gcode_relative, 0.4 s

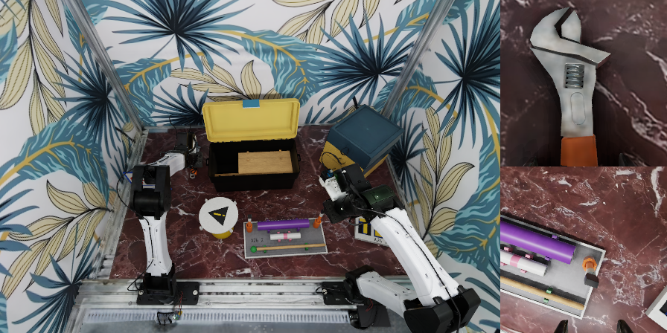R 212 -223 202, 34 15 -93, 40 -92 0, 31. L 541 281 15, 56 0 -83, -1 -100 0, 49. Camera -146 11 974, 56 2 -83, 0 -100 -2

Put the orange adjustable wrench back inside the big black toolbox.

T1 G91 G1 X0.0 Y0.0 Z0.0 A0.0 B0.0 C0.0 S31.6
T2 G91 G1 X0.9 Y-0.6 Z0.0 A0.0 B-0.1 C-0.1 S0.0
